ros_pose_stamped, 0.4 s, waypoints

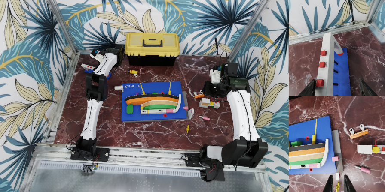R 300 -279 225, 44 21 -88, -2 -97 -25, 15. L 533 348 94, 21 81 -55, 96 -27 -4, 63. Camera -179 10 979, 50 2 -87, 5 -100 1
right_pose: {position: {x: 0.3001, y: -0.2795, z: 0.2249}, orientation: {x: -0.967, y: 0.039, z: -0.220, w: 0.119}}
right_gripper: {position: 0.0152}
left_pose: {position: {x: 0.5331, y: 0.3476, z: 0.0945}, orientation: {x: -0.707, y: -0.523, z: -0.370, w: 0.300}}
left_gripper: {position: 0.0633}

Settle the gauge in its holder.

right_pose: {position: {x: 0.3003, y: -0.2797, z: 0.2249}, orientation: {x: -0.967, y: 0.038, z: -0.219, w: 0.121}}
right_gripper: {position: 0.0141}
left_pose: {position: {x: 0.5365, y: 0.3456, z: 0.0884}, orientation: {x: -0.706, y: -0.523, z: -0.375, w: 0.296}}
left_gripper: {position: 0.0645}
